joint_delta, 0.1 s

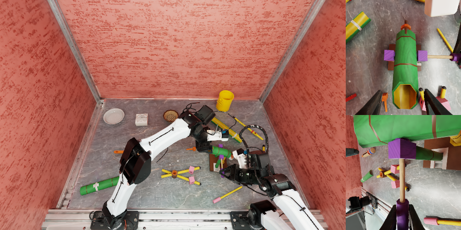R joints 13 39 27 -42 -34 36, 169 -172 121, 36 65 -67, -6 -70 -71, 14. L joints -49 123 116 -59 22 40, 284 -120 160, -4 -52 -85, -100 7 0, 58. Camera -116 61 883, 63 -1 -77, 0 -100 1

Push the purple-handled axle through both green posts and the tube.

R500500500500500500486 L501489499501515507501
